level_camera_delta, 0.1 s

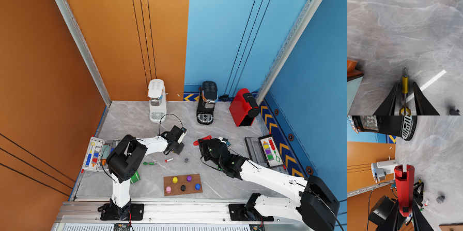R 138 714 414, -36 50 79, 20 87 -46, 24. L 26 862 474, 29 87 40, 81 0 -59, 32. Camera 877, 0 76 64, 100 0 0

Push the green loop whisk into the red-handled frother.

R500500500500500500476 L484437487498511502501
